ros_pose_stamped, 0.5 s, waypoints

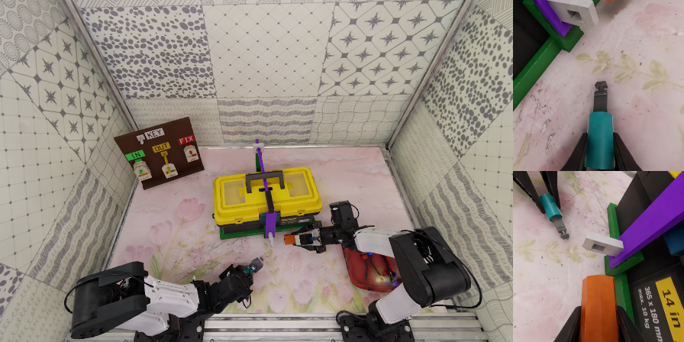R 259 -91 57, 13 85 -50, 90 11 42, 34. L 162 76 17, 63 -42 -65, -71 -64 -28, 23. Camera -107 29 895, 62 2 -78, 0 -100 -2
right_pose: {position: {x: 0.2591, y: -0.0909, z: 0.0571}, orientation: {x: -0.496, y: -0.711, z: -0.448, w: 0.220}}
right_gripper: {position: 0.0339}
left_pose: {position: {x: 0.1619, y: 0.0756, z: 0.0168}, orientation: {x: 0.805, y: -0.419, z: 0.418, w: 0.045}}
left_gripper: {position: 0.0232}

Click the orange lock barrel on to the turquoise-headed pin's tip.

right_pose: {position: {x: 0.2591, y: -0.0908, z: 0.0572}, orientation: {x: -0.494, y: -0.711, z: -0.450, w: 0.220}}
right_gripper: {position: 0.0000}
left_pose: {position: {x: 0.1570, y: 0.0790, z: 0.0414}, orientation: {x: 0.792, y: -0.439, z: 0.420, w: 0.059}}
left_gripper: {position: 0.0000}
